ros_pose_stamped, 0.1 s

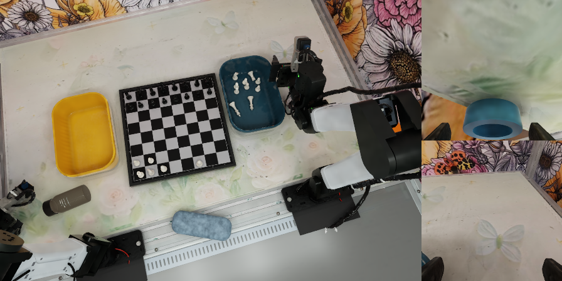R 388 -342 91, 92 -23 -33, -23 -97 4, 92. L 138 553 23, -17 22 -96, -76 -66 -1, 69. Camera -3 14 792, 28 -8 -96, -27 -96 0
right_pose: {position: {x: 0.3884, y: -0.3421, z: 0.0911}, orientation: {x: 0.811, y: -0.083, z: 0.574, w: 0.082}}
right_gripper: {position: 0.0922}
left_pose: {position: {x: 0.1383, y: 0.5525, z: 0.0232}, orientation: {x: -0.901, y: 0.411, z: 0.125, w: 0.062}}
left_gripper: {position: 0.0685}

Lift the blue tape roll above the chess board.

right_pose: {position: {x: 0.3884, y: -0.3421, z: 0.0912}, orientation: {x: 0.811, y: -0.083, z: 0.574, w: 0.082}}
left_pose: {position: {x: 0.1375, y: 0.5517, z: 0.0164}, orientation: {x: -0.900, y: 0.413, z: 0.125, w: 0.053}}
left_gripper: {position: 0.0681}
